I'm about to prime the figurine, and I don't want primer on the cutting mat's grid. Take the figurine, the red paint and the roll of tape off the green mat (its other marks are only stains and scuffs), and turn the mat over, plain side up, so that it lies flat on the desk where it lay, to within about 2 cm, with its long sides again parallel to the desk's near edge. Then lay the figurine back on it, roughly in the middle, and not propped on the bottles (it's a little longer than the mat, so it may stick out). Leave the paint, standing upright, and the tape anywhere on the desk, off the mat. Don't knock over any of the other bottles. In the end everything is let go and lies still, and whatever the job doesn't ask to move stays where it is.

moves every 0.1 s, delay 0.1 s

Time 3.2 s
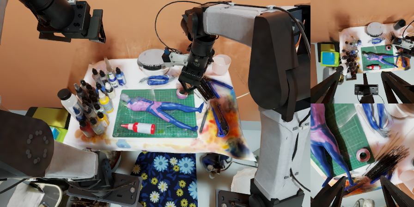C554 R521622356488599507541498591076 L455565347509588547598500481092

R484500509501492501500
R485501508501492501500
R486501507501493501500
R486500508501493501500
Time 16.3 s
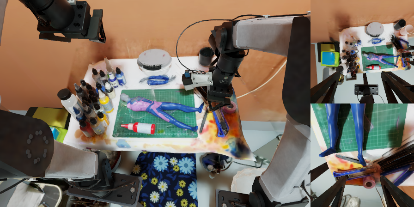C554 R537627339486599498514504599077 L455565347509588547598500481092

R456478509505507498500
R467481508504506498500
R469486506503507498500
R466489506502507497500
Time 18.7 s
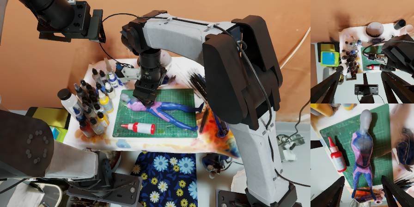C554 R486620342491600501531502595082 L455565347509588547598500481092

R491492502503501499500
R493491502503501499500
R493491502504501499500
R494491502504501499500
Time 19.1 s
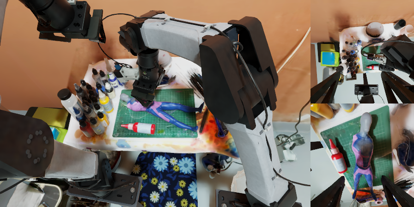C554 R485620342491600501531502595082 L455565347509588547598500481092

R494492502504501499500
R495493501
R498495501
R500497501
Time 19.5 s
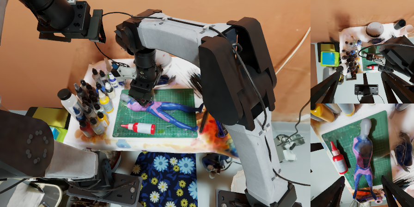C554 R484619342492600504532499595082 L455565347509588547598500481092

R500497501
R500498500
hold
hold
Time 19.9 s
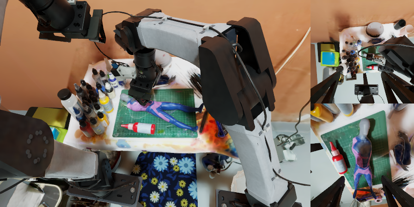C554 R484618342492600504533498595082 L455565347509588547598500481092

hold
R499513500
R500527500
R502542497
R506551492496499498500
R506541492496499497500
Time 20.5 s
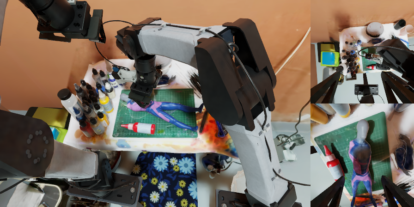C554 R482625344490599507533496594082 L455565347509588547598500481092

R506537492496499497500
R505535493497499497500
R505529493497499498500
R506523492496499497500
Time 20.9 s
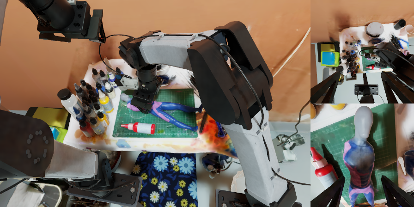C554 R482632344490599507533497594082 L455565347509588547598500481092

R506517492496499497500
R505515494497499498500
R505514494497499498500
R505514493497499498500
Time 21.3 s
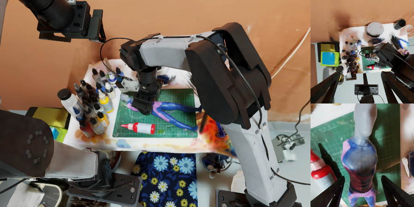C554 R483634343491599506533497595082 L455565347509588547598500481092

R505512494497499498500
R503508497498499499491
R501504499500499500491
R500501500500500500495
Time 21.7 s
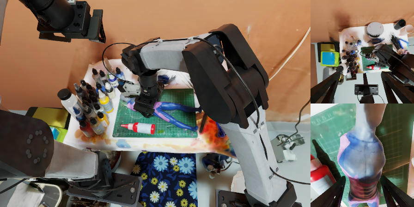C554 R484637342493600504532499595076 L455565347509588547598500481092

hold
hold
hold
R500498501500500500494
R500498501500500500494
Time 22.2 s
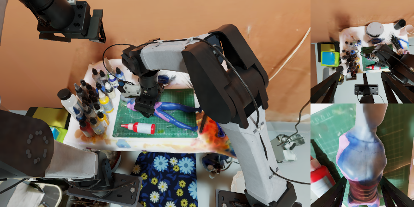C554 R484638342493600504532499595072 L455565347509588547598500481092

hold
R499498501
R499498502
R499498501
R499498501501500500462
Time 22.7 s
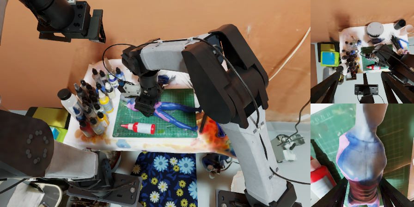C554 R484638342493600504532499595068 L455565347509588547598500481092

R499498502501500500462
R499498502501500500476
R499498502501500501476
R499498502501500501476
R502486501
R506474500
